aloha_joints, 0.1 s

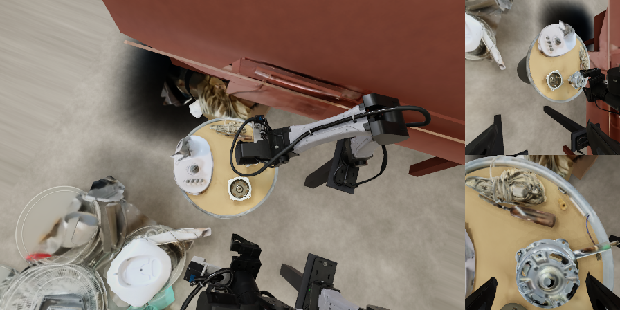R joints 25 99 64 -44 19 90, 334 -133 66, 30 -21 -93, -88 -42 -19, 91. L joints 7 83 96 -80 28 -2, 305 192 296, 41 -41 -82, -2 -90 44, 91. Camera 318 133 991, 8 -24 -97, -95 -32 0
[0.128, 1.445, 1.674, -1.404, 0.484, -0.041, 1.00, 0.434, 1.729, 1.121, -0.772, 0.332, 1.563, 0.99]

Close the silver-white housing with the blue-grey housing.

[0.128, 1.445, 1.674, -1.404, 0.484, -0.041, 1.00, 0.430, 1.772, 1.111, -0.755, 0.331, 1.540, 1.00]
